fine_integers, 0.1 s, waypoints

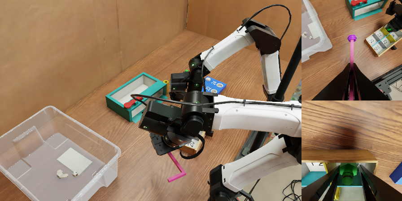R 280 -47 25, -1 0 -100, 19 -98 0, 44. L 207 277 203, 46 -24 -85, -45 -89 1, 8. Camera -44 666 779, 46 -60 -66, -79 -61 0
28011,-4662,2473,31243,2965,-189,4393,20749,27686,20309,28204,-6697,7895,764

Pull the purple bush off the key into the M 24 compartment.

28358,-4386,5275,31258,3111,-91,4534,20728,27769,20258,28286,-6596,7887,0
